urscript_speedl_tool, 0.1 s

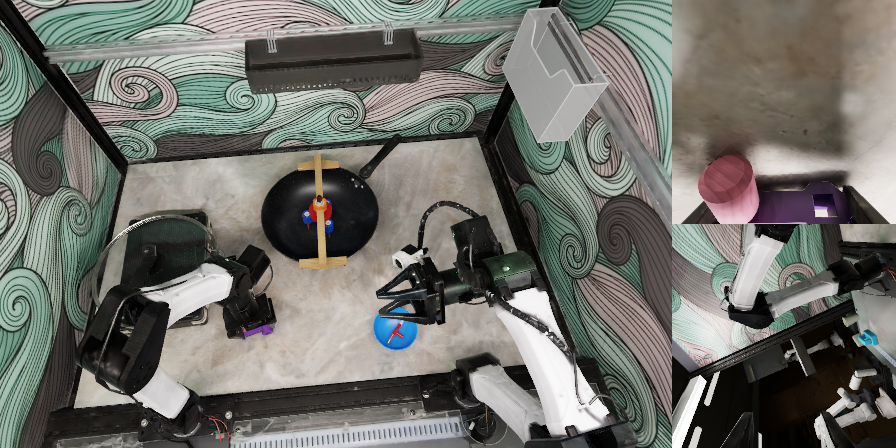R 67 639 231, -97 8 -22, 16 90 -39, 39. L -214 952 281, 12 98 -18, 94 -5 33, 68. Camera 968, -2 86 52, 100 3 0

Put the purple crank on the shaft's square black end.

speedl(in_tool([0.000, 0.000, 0.000, 0.00, 0.00, 0.00]), a=5) # right
rq_move(150) # right
speedl(in_tool([-0.016, 0.011, -0.081, -0.01, 0.04, 0.04]), a=5) # left
rq_move(181) # left
